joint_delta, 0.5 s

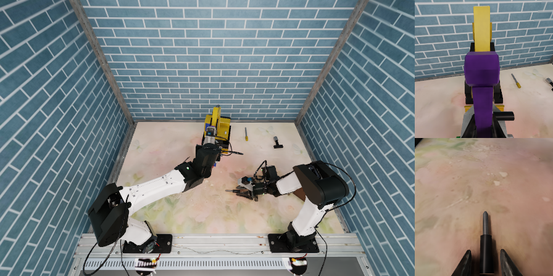R joints 14 102 24 19 -54 -54, 233 -106 14, 9 86 -50, 99 -10 0, 34. L joints -51 83 58 6 -40 -12, 351 39 278, 95 -17 -24, -18 -98 0, 14. Camera -130 62 874, 64 -1 -77, 0 -100 1

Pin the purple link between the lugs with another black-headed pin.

R500500500500499500467 L500500500500500500486
